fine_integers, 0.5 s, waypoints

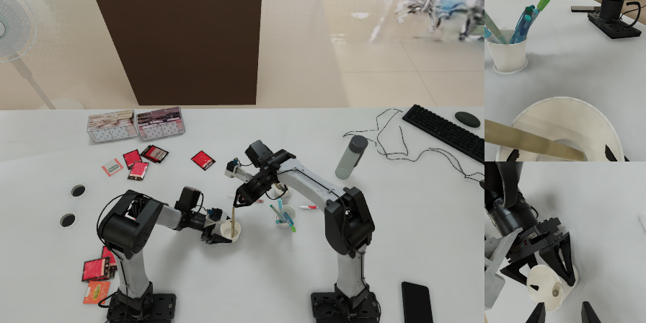R 294 13 129, -16 57 -80, 70 -51 -51, 31. L 226 43 41, -20 -93 -30, -98 21 1, 63. Camera -128 7 976, 57 -1 -82, -1 -100 0
29408,1295,12913,-22929,-10165,-1150,3123,22574,4276,4094,12536,-15413,9042,6286

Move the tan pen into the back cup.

27563,3244,9171,-22936,-9929,-876,3176,22571,4283,4092,12546,-15401,9021,6058
